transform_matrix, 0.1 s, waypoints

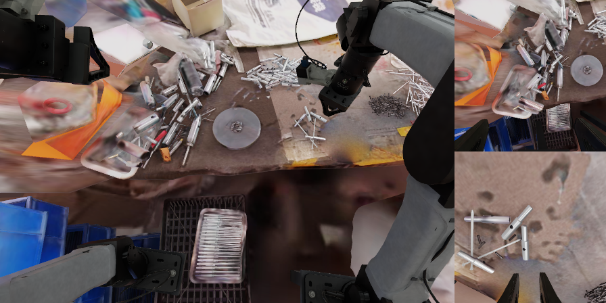R 415 -189 49, -1 -1 -100, 84 -55 -1, 23. L 276 274 301, 48 0 -88, -1 -100 -1, 92. Camera 53 1 545, 40 10 -91, 12 -99 -6
right matrix: 0.548 0.836 -0.014 0.415 0.836 -0.548 -0.007 -0.189 -0.013 -0.008 -1.000 0.049; gripper: 0.023
left matrix: 0.879 -0.011 0.477 0.276 -0.012 -1.000 0.000 0.274 0.477 -0.006 -0.879 0.301; gripper: 0.092

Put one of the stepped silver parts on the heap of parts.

right matrix: 0.548 0.836 -0.029 0.411 0.836 -0.548 -0.006 -0.186 -0.021 -0.021 -1.000 0.024
left matrix: 0.878 -0.011 0.478 0.276 -0.013 -1.000 0.000 0.274 0.478 -0.006 -0.879 0.301
